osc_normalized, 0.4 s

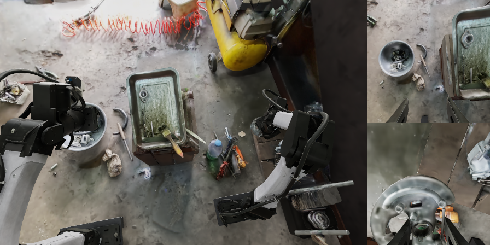R 310 -495 235, 8 -23 -97, -96 -29 -1, 42. L 383 191 570, 51 -6 -86, -16 -99 -3, 50. Camera 109 -66 1156, 31 -6 -95, -18 -98 0

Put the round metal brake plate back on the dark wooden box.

[-0.077, -0.241, -0.250, 0.012, 0.031, -0.064, 1.00, 0.200, -0.265, -0.162, 0.021, -0.007, -0.087, -0.07]
